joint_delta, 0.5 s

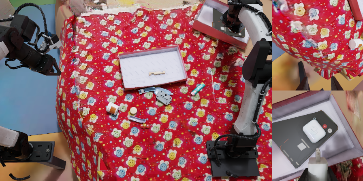R joints 0 128 118 -56 22 47, 531 -473 128, 38 -38 -84, -77 -63 -7, 25. L joints -13 87 77 -73 23 11, 266 280 178, 3 -40 -91, -44 -83 35, 34. Camera -152 -13 894, 43 -2 -90, -1 -100 1

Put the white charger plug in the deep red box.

R503711761513425296494 L500500500500500500501
